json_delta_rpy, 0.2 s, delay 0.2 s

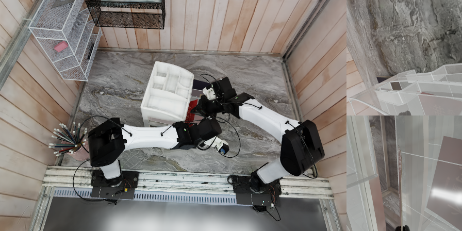R 277 -25 136, 15 70 -69, -14 -68 -72, 1. L 204 -96 125, 56 -46 -68, -51 45 -73, 0. Camera -166 42 934, 47 2 -88, 4 -100 0

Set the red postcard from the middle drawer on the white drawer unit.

{"right": {"position": {"x": 0.2, "y": 0.4, "z": -0.3}, "grip": 0.00}, "left": {"position": {"x": 0.3, "y": -0.6, "z": -0.6}}}
